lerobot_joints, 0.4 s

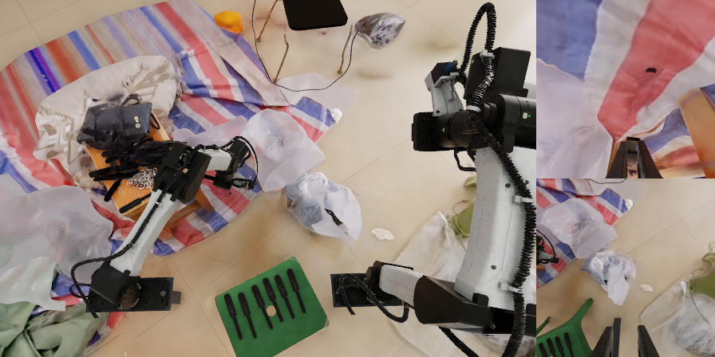R joints -12 77 99 -84 -5 -11, 276 -352 309, 47 0 -88, 2 -100 1, 20. L joints -29 175 115 -29 -16 79, 425 127 -277, 14 23 -96, -95 31 -7, 9. Camera -33 -48 837, 38 0 -92, -2 -100 -1
{"right_j1.pos": -11.6, "right_j2.pos": 77.1, "right_j3.pos": 98.8, "right_j4.pos": -84.1, "right_j5.pos": -5.0, "right_j6.pos": -11.5, "right_grip.pos": 22, "left_j1.pos": -29.0, "left_j2.pos": 175.2, "left_j3.pos": 115.2, "left_j4.pos": -29.2, "left_j5.pos": -15.6, "left_j6.pos": 79.1, "left_grip.pos": 9}

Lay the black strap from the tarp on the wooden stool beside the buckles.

{"right_j1.pos": -11.6, "right_j2.pos": 77.1, "right_j3.pos": 98.8, "right_j4.pos": -84.1, "right_j5.pos": -5.0, "right_j6.pos": -11.5, "right_grip.pos": 21, "left_j1.pos": -33.1, "left_j2.pos": 151.2, "left_j3.pos": 100.7, "left_j4.pos": -36.4, "left_j5.pos": -3.2, "left_j6.pos": 53.9, "left_grip.pos": 0}
